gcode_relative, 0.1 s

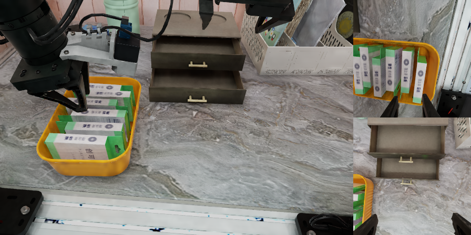R 259 -87 226, 47 11 -87, 12 -99 -7, 91. L 117 141 158, 15 -18 -97, -98 -14 -13, 30. Camera -163 -16 397, 73 3 -69, 7 -100 3

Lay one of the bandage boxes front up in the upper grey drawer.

T1 G91 G1 X-0.8 Y1.1 Z0.1 A0.1 B-0.1 C0.1 S91.2
T2 G91 G1 X-4.2 Y1.8 Z-12.6 A1.2 B0.5 C-0.5 S29.8
